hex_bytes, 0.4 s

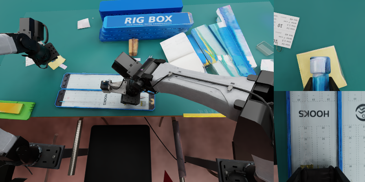R -74 534 204, -41 91 3, 6 0 100, 51. L -453 526 416, -28 86 42, 83 0 56, 25. Camera 568, -4 92 40, 100 5 0

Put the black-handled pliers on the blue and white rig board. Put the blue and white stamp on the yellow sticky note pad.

7CF7FE8657FC8067FFB487D180285F803810816EE0
